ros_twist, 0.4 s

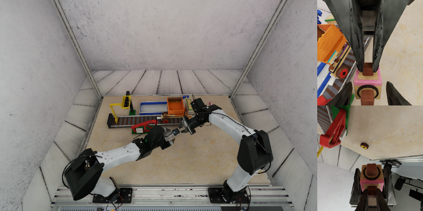R 283 -43 186, -14 78 -61, -82 -44 -37, 13. L 278 -12 156, 57 -64 -51, -82 -44 -37, 52. Camera -125 54 880, 66 1 -75, 0 -100 -1

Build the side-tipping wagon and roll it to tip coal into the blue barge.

right_twist: {linear: {x: 0.000, y: 0.000, z: 0.000}, angular: {x: 0.00, y: 0.00, z: 0.00}}
right_gripper: {position: 0.000}
left_twist: {linear: {x: 0.000, y: -0.001, z: 0.000}, angular: {x: 0.00, y: 0.00, z: 0.00}}
left_gripper: {position: 0.053}
